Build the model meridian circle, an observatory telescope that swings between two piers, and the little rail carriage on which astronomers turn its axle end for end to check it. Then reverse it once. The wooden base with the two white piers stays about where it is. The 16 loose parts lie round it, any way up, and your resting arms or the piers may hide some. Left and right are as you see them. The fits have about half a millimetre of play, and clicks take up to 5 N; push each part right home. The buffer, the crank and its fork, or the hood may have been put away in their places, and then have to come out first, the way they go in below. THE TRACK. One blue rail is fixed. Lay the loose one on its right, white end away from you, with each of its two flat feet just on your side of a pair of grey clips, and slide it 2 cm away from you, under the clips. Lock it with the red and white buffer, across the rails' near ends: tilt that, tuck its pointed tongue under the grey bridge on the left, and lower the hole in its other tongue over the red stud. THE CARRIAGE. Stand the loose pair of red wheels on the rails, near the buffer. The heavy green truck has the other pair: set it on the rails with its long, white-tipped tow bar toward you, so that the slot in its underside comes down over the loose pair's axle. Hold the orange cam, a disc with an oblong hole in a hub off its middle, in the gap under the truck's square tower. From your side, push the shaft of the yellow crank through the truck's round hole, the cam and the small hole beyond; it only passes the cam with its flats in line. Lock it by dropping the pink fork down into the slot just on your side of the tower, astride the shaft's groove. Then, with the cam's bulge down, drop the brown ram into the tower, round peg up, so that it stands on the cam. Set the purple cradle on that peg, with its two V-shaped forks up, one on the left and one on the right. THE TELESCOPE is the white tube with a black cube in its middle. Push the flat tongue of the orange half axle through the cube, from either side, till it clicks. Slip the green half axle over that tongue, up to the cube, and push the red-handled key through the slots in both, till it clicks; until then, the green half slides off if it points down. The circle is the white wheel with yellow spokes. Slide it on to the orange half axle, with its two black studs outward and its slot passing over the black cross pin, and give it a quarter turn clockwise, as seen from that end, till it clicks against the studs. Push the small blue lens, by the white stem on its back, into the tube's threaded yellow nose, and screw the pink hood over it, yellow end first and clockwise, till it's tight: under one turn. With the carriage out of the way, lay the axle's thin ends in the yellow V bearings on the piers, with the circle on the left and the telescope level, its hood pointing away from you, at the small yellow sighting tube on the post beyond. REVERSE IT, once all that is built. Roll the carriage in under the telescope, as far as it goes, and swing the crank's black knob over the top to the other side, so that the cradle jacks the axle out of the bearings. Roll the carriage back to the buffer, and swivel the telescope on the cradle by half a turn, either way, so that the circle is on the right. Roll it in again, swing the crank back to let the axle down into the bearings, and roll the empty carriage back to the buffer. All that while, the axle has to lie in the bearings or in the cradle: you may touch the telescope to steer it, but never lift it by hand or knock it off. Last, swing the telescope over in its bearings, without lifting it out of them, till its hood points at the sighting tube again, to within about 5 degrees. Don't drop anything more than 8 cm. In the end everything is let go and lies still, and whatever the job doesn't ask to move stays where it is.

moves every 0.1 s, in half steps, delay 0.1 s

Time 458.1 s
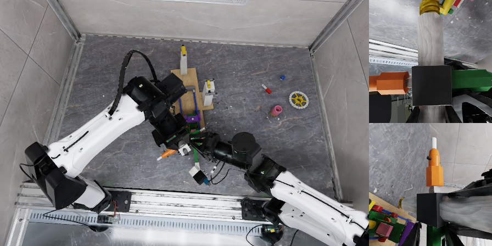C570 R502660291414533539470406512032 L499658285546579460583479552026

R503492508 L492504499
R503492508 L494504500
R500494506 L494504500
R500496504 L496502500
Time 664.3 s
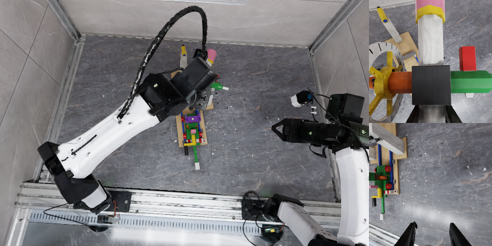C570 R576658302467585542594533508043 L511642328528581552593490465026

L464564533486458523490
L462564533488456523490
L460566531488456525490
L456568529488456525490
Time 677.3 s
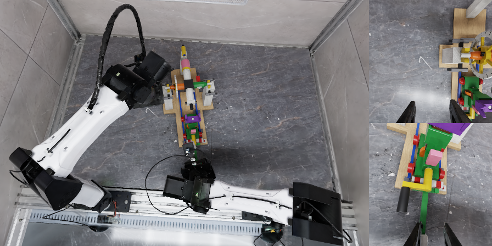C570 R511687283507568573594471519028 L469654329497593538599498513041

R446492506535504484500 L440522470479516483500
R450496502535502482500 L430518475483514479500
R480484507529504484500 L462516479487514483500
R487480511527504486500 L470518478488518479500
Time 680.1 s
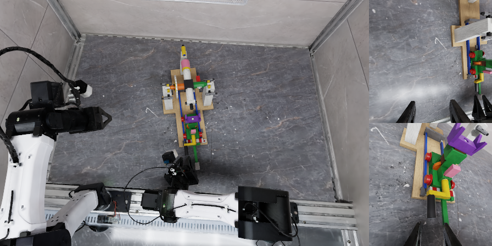C570 R499688283515550585590457510028 L435658311536586536592461500041

L504504504
hold
hold
hold
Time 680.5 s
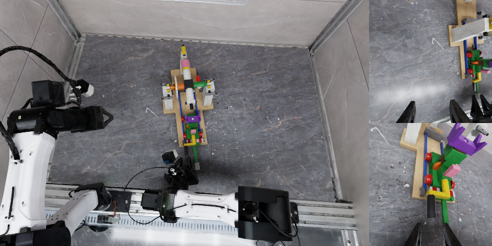C570 R499688283515550585590457510028 L436659312539585535591459499041

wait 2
R503506510
R503510520
R506516528
R506516532
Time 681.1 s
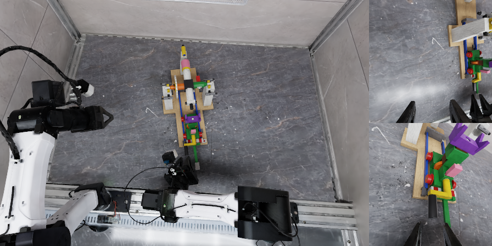C570 R499689283514550585590457510028 L436659312539585535591459499041

R506514534
R502512528
R500508524
R500506522
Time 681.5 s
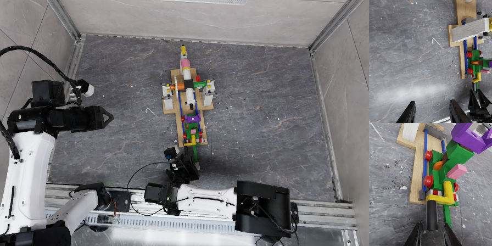C570 R500692287515550585589456510028 L436659312539585535591459499041

R502506522
R504506522
R504506522
R501502516
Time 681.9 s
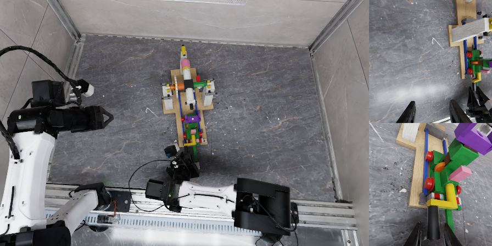C570 R501693289514550585589457510028 L436659312539585535591459499041

R501500512
R501498510
R503498508
R503498508
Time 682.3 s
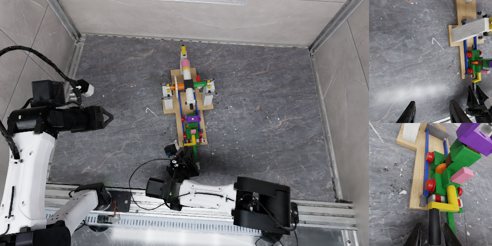C570 R500693290514550585590457511028 L436659312539585535591459499041

R505498508
R505498508
R502498506
R500496502
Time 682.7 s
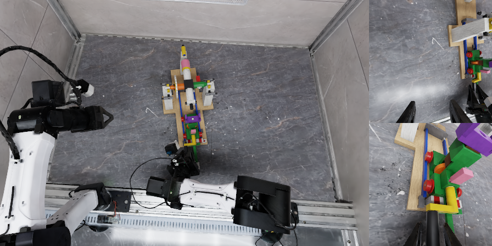C570 R501694291515550585589456511028 L436659312539585535591459499041

R498496500
R498496500
R498496500
R498496500
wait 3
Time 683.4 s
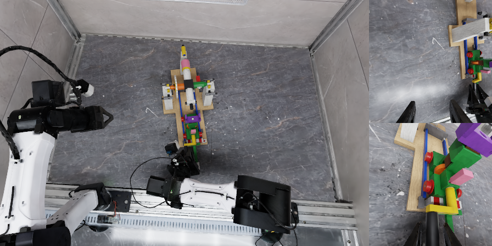C570 R501693291515550585589456511028 L436659312538585535591459499041

hold
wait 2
R500500500500500500495
R500500500500500500495
R500500500500500500495
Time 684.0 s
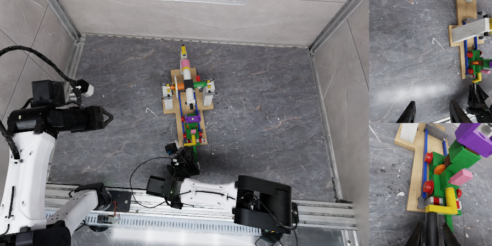C570 R501693291515550585589456511025 L436659312538585535591459499042

R500500500500500500495
R500500500500500500495
R500500500500500500495
R500500500500500500495
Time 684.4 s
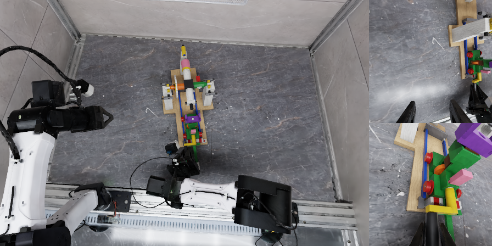C570 R501693291515550585589456511018 L436659312538585535591459499042

R500500500500500500495
R500500500500500500495
R500500500500500500495
R500500500500500500495
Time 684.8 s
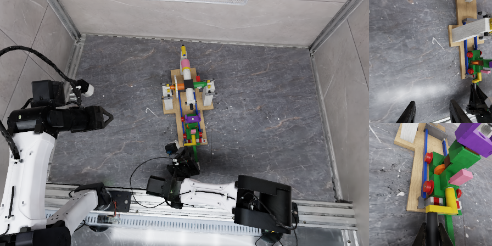C570 R501693291515550585589456511015 L436659312538585535591459499042

R500500500500500500508
hold
hold
hold
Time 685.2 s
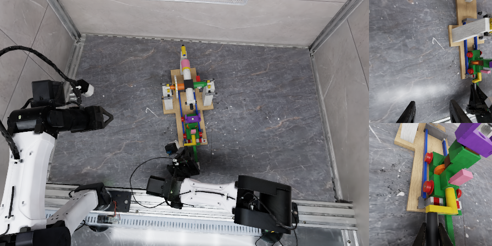C570 R501693291515550585589456511014 L436659312538585535591459499042

R499498514
R498496528
R497496540
R495498546
R495498546
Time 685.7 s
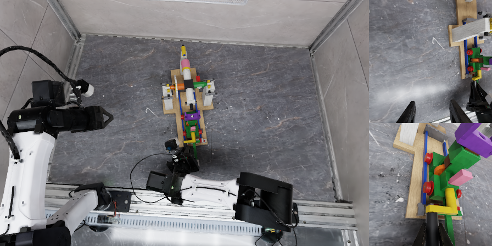C570 R501693295515551585590457511014 L436659312538585535591459499042

R495500546
R495500546
R493500549
R493500547
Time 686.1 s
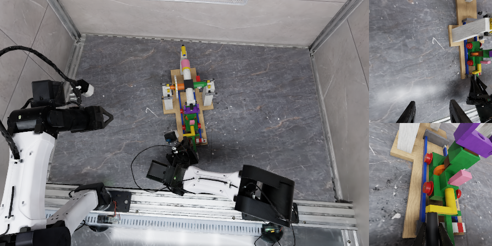C570 R500693301514551585590457511014 L436659312538585535591459499042

R493500543
R493502539
R494502528
R494504525
